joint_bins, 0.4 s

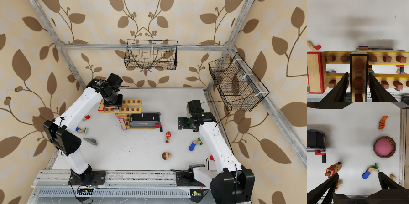R joints 7 67 59 -58 3 6, 267 -283 179, 40 0 -91, 0 -100 1, 93. L joints -27 104 110 -78 -9 -25, 366 152 246, 34 1 -94, 0 -100 -1, 48. Camera -112 -76 867, 63 1 -78, 1 -100 0

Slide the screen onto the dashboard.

128 128 128 128 128 128 255 123 120 166 90 124 121 129
